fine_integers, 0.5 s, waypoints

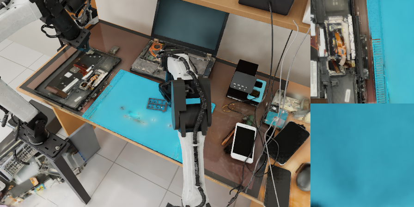R 375 -35 27, -1 0 -100, -48 -88 0, 3. L 288 278 244, 36 0 -93, -3 -100 -2, 17. Camera -178 -288 809, 53 31 -79, 51 -86 0
37521,-3534,2703,30452,-7707,-135,280,28803,27813,24411,-30796,572,-5710,1708

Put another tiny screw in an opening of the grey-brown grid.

37666,1683,4777,31767,2242,1020,0,28777,27724,24376,-30848,600,-5754,1718
